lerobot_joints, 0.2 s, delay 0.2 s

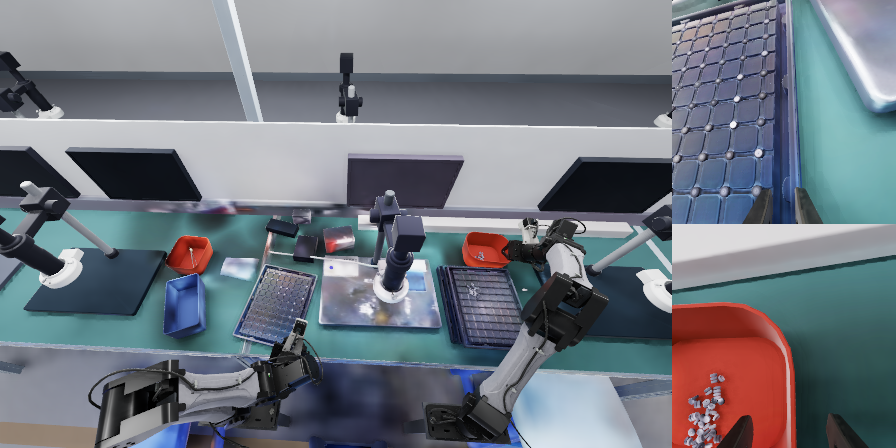R joints -33 134 113 -41 -19 -22, 500 -561 69, 55 4 -84, -10 -99 -12, 46. L joints -68 67 9 -3 -47 -37, 190 174 22, 80 -3 -59, -20 -95 -22, 15. Camera -44 27 890, 62 4 -78, 5 -100 -1
{"right_j1.pos": -33.2, "right_j2.pos": 133.8, "right_j3.pos": 112.9, "right_j4.pos": -41.4, "right_j5.pos": -19.2, "right_j6.pos": -21.9, "right_grip.pos": 50, "left_j1.pos": -67.9, "left_j2.pos": 66.8, "left_j3.pos": 9.2, "left_j4.pos": -3.3, "left_j5.pos": -46.8, "left_j6.pos": -37.4, "left_grip.pos": 16}

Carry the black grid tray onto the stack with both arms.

{"right_j1.pos": -32.8, "right_j2.pos": 135.4, "right_j3.pos": 113.2, "right_j4.pos": -39.4, "right_j5.pos": -18.9, "right_j6.pos": -21.6, "right_grip.pos": 0, "left_j1.pos": -67.9, "left_j2.pos": 66.8, "left_j3.pos": 9.2, "left_j4.pos": -3.3, "left_j5.pos": -46.8, "left_j6.pos": -37.5, "left_grip.pos": 0}
